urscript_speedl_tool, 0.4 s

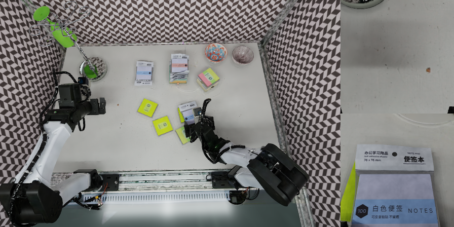R 116 863 272, -23 61 75, 95 -1 30, 94. L -337 754 318, -1 83 56, 100 0 2, 94. Camera 891, 0 94 34, 100 0 0

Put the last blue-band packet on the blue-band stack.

speedl(in_tool([-0.022, 0.000, 0.015, 0.00, 0.01, 0.00]), a=5) # right
rq_move(0) # right
speedl(in_tool([0.000, 0.000, -0.001, 0.00, 0.00, 0.00]), a=5) # left
rq_move(0) # left
